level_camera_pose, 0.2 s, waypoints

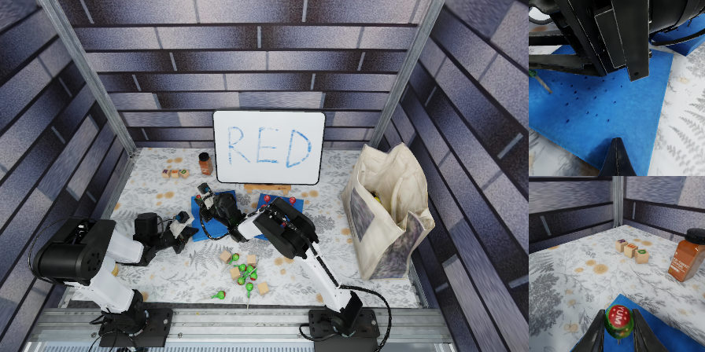R -245 787 541, -74 21 63, 65 2 76, 26. L -256 843 436, 67 50 55, 60 5 -79, 0. Camera 873, 0 77 64, 100 0 0
R439697385426521563565502576026 L436711359567550555560505421000

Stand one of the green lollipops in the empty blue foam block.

R438701386426523563565501576000 L436714357567554551561500421000
